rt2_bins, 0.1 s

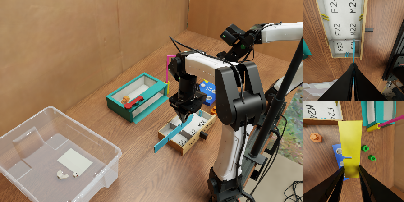R 275 -230 143, 44 15 -88, 89 -21 41, 33. L 240 98 138, -4 3 -100, -99 9 5, 3. Camera -44 666 779, 46 -60 -66, -79 -61 0

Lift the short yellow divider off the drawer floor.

0 129 117 131 132 122 128 180 129 117 126 129 128 128 255
